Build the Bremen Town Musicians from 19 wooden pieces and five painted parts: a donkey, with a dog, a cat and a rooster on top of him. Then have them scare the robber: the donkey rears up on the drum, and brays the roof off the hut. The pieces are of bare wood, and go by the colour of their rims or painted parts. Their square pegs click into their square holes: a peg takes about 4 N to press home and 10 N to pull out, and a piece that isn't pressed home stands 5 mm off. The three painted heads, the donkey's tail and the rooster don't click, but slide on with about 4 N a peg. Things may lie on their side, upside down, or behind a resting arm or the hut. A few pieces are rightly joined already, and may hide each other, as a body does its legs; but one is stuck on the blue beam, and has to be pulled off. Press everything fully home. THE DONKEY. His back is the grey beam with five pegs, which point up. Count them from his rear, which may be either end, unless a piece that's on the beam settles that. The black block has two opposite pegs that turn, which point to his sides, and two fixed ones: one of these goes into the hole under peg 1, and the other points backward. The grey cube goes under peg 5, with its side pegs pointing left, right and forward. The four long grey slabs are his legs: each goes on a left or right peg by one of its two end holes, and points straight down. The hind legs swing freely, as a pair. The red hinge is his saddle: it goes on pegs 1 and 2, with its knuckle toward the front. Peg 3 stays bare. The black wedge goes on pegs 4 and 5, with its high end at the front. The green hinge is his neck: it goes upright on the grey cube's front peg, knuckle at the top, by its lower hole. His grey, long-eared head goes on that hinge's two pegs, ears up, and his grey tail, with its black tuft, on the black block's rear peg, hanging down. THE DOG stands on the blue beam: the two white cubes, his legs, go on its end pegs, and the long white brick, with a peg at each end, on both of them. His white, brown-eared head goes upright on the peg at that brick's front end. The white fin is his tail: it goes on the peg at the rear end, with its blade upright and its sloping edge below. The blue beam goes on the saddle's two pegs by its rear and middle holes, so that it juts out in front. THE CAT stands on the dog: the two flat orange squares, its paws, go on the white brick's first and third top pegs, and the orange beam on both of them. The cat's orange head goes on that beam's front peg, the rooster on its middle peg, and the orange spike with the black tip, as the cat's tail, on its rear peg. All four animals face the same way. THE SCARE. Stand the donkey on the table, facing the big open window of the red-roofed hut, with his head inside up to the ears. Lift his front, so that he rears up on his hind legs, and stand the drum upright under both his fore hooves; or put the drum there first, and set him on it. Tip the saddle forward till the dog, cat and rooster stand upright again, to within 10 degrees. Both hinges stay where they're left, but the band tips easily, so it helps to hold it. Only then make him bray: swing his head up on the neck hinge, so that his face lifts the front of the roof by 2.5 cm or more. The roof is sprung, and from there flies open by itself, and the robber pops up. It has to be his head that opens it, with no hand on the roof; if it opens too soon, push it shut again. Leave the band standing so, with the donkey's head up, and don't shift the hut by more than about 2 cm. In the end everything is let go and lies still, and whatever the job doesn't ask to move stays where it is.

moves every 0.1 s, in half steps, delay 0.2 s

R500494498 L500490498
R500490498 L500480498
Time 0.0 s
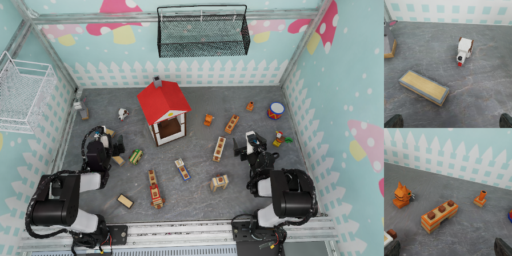C559 R561719374481515597596483522094 L412728376493540591599497510094

R499478496 L501462496
R499466494 L501440496
R500458492 L501424496
R500460490 L500416498
R500468490 L504414493502504500500
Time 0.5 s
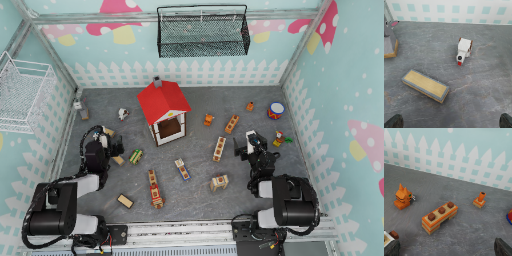C559 R561714373481514597596483522094 L412722374493540591599497510094

R500476490 L507414485498508500500
R493478484491492502500 L519426469498524498500
R486474479489484504500 L534434456501540496500
R476470470489474506493 L545450444503550497494
R467472462486466507493 L558454439505556497494
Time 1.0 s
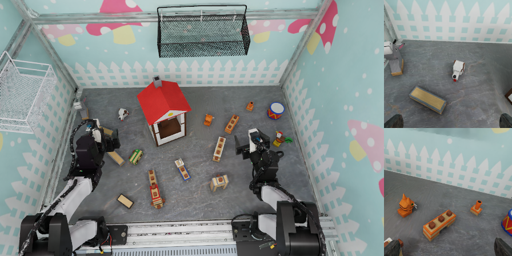C559 R561707371480513597596483523094 L412706371496537593600495506094

R459482452483460511494 L570458433509562496494
R453486443481456510500 L571464428511562496500
R451484434483454513495 L573472420511562496500
R448480427485454513500 L576478416511562496500
R458488442487462512500 L563488436507550497500
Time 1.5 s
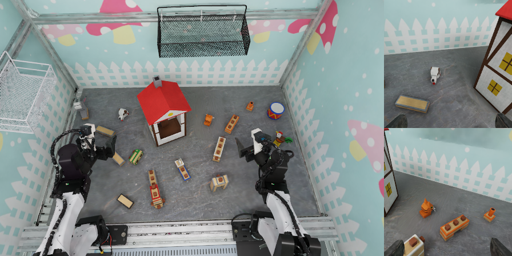C559 R557698364463515592591488539085 L419695360523529593597493478086

R456486437487464512500 L561488436509548496495
R457484433489464512500 L560488431511548496495
R464482439492468510500 L551492437509542496500
R466476439494470511500 L548486439511540498500
R469482444494472509500 L545488446509536498500
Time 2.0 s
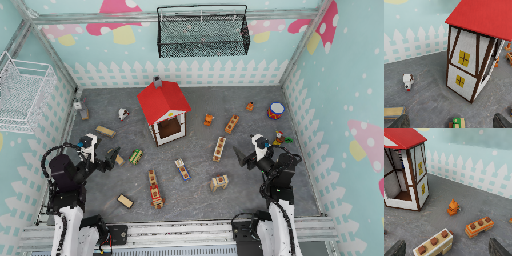C559 R551693353445515582582495557083 L427691349546521586589494455081

R472488449492476508500 L540496449507532497500
R475490454494478509500 L537498455505530497500
R479492463494482507500 L529500463504524499500
R483492468495484505500 L525502469502520498500
R484492472497486505500 L521502472502518498500
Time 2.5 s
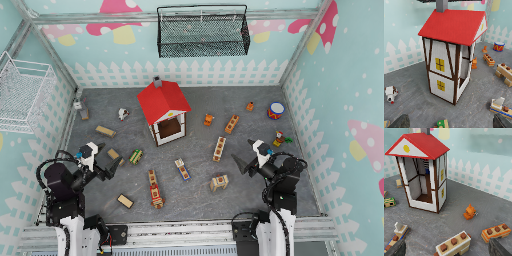C559 R548688345435512575575498566083 L433687341559514580581498441081

R486492472497488503500 L520502474502518498500
R485492474497490503500 L518502475502516498500
R487492475497490503500 L518502473502516498500
R489492475497490503500 L518502473502514498500
R490496479497492503500 L515504479500512498500
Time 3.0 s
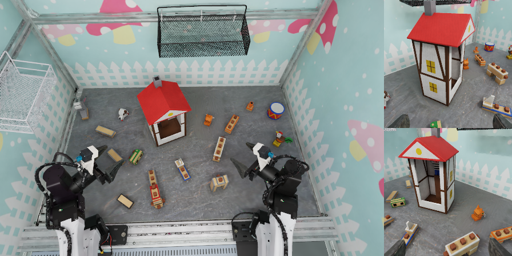C559 R546687341430511571571499570083 L435686337564512576577499436081

R493498486497494503500 L512506484500510498500
R492500488498494502500 L510506490498510498500
R494502490498494502500 L508506490498508500500
R493500492 L508504492500508500500
R495500493 L508504492498506500500
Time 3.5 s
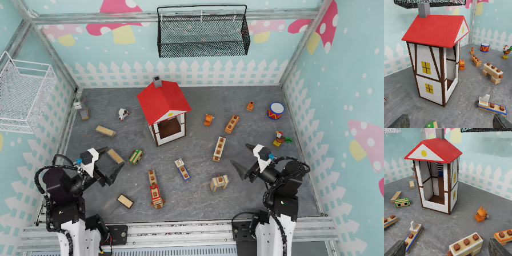C559 R545686339429511570570500571083 L436686336566511574575499434081

R495500493 L508502492500506500500
R495500493 L506502491500506500500
R495500493 L506502493500506500500
R495500493 L508502492500506500500
R495500493 L508502492500506498500
R495500493 L508502492500506498500
R495500493 L506502493500506498500
R497500495 L506500493500506500500
R499500496 L508500493500506500500
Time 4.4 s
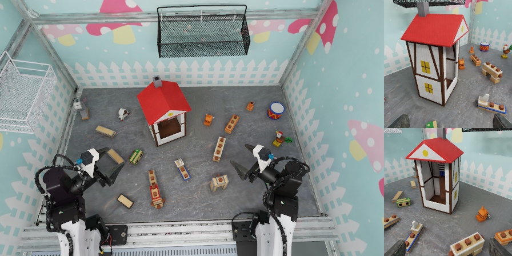C559 R545686339428511569569500572083 L436686335566511574575499434081

L508500493500506498500
L506500493500506498500
L506500493500506498500
L508500493500506500500
L508500493500506500500
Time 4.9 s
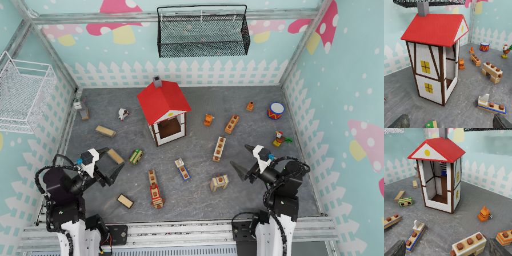C559 R544686338427511568568501573083 L436686335566511574575499434081

L506500493500506498500
L506500493500506498500
L508500493500506498500
L508500493500506500500
L508500493500506500500
L506500493500506500500
L506500493500506498500
L508500493500506498500
L508500493500506498500
L508500493500506500500
L508500493500506500500
L506500493500506498500
L506500493500506498500
L508500493500506498500
L508500493500506500500
L508500493500506500500
L506500493500506500500
L506500493500506498500
L508500493500506498500
L508500493500506498500
L506500493500506500500
L506500493500506500500
L508500493500506498500
L508500493500506498500
L508500493500506498500
L506500493500506500500
L506500493500506500500
L506500493500506500500
L506500493
L505500495
L515498497499510504500
L525494497498514510500
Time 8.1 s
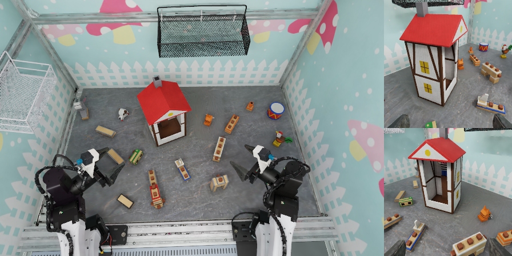C559 R544686338427511568568501573083 L436686335567511574574499433081

L538488502496518518500
L548480506498522526500
L551482511500522537494
L550492513499522543494
L548500515498524547500
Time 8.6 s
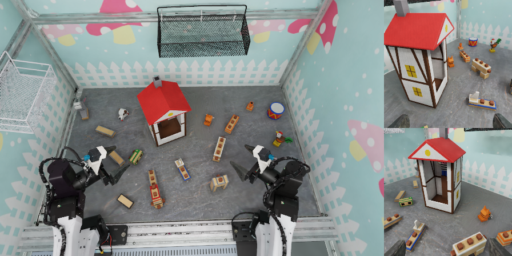C559 R544686338427511568568501573083 L444684335574518565565503424080

L544506514499524549500
L543512511501524549500
L541516507503526550500
L540516507505528550500
L537518508506528548500
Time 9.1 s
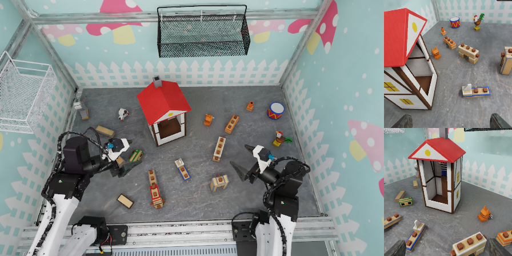C559 R544686338427511568568501573083 L456684338578539548546516413076

L536516506508530549494
L534518505508530547494
L534520505508532547500
L532522505508534547500
L530526503506534546500
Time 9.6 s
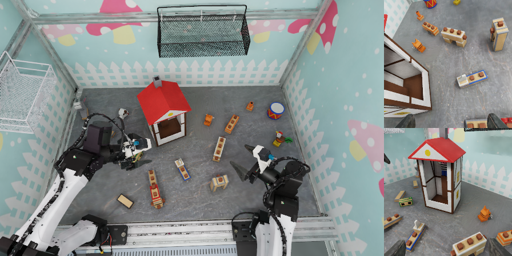C559 R544686338427511568568501573083 L466687341573560533520527406070

L528528502506536546500
L528530502507536544500
L526532502507538544500
L524534501507538544500
L524534501507540544500
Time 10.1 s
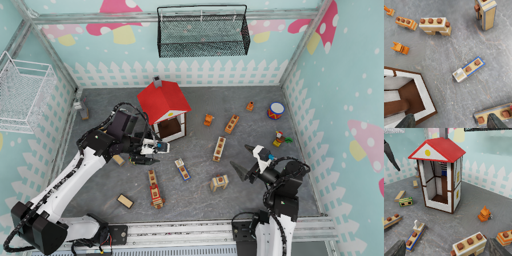C559 R544686338427511568568501573083 L475692343561577520490532406070

L522536501507540542495
L520538500505540542495
L516542500503540544500
L515544499503542544500
L512546501503542544500
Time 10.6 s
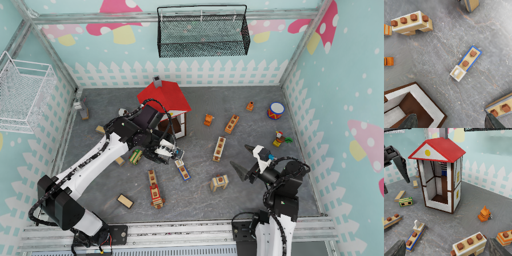C559 R544686338427511568568501573083 L483699345544589510459530414066

L509548498501544543500
L506550499501544543500
L502554500498544545500
L498560502496544544500
L494558501496542544500
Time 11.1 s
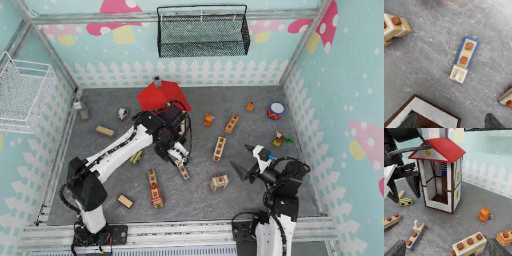C559 R544686338427511568568501573083 L490710348523597504430519431066

L487544495494532536500
L483536492494526529500
L481528492495520523500
L481528492493516521500
L484528488494514519500
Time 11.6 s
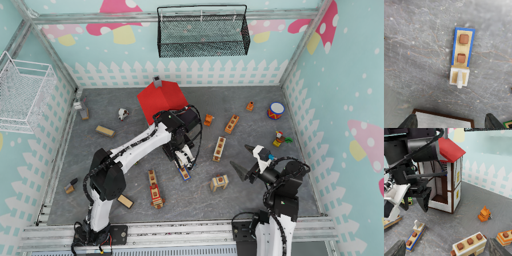C559 R544686338427511568568501573083 L493719351508600502417508444066

L486526489492512517500
L487520487493510515500
L487520487493508513500
L488520487494506511500
L488524487494506509500
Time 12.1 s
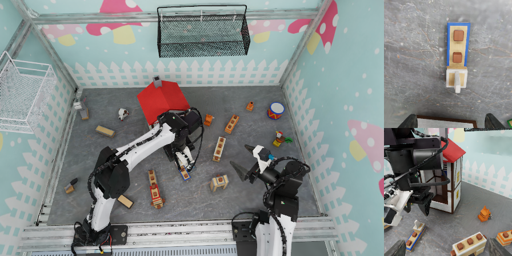C559 R544686338427511568568501573083 L492723351502600502414503449066

L487526485492504510500
L485524482492504510500
L485518482492504510500
L484516480492504510500
L484516480490504510500
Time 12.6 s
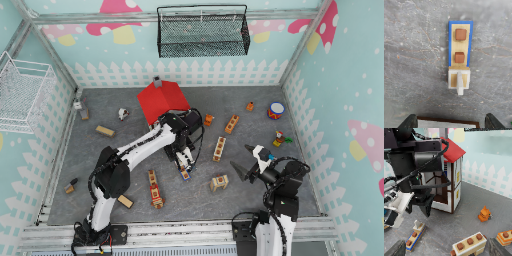C559 R544686338427511568568501573083 L492724352503600503413504450066

L482514480490504510500
L484514480490504510500
L484514480490502510500
L484514480490502510500
L484514480490502510500
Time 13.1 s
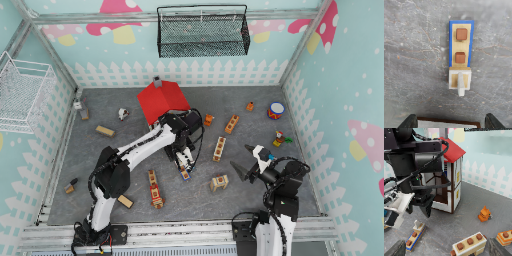C559 R544686338427511568568501573083 L493725352503600503413504451066

L484514480490502510500
L484512480490502510500
L484514480490502510500
L484512480492502510500
L486512481492502510500
L484512480492502510500
L483512482492502510500
L483512482492502510500
L483512482492502510500
L483512482492502510500
L483512482492502510500
L483510482492502510500
L487510485492502508500
L490508490495502505500
L493504492
